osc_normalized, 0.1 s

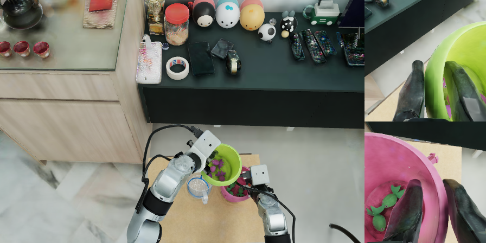R 385 -189 257, 77 7 -64, 10 -100 1, 19. L 419 -50 431, 56 -54 -62, -74 -67 -9, 18. Camera 59 32 1295, 46 -1 -89, -5 -100 -2

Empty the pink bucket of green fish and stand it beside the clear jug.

[0.000, -0.009, 0.013, 0.000, 0.000, 0.000, 1.00, 0.003, 0.009, -0.006, 0.009, 0.000, 0.007, 1.00]
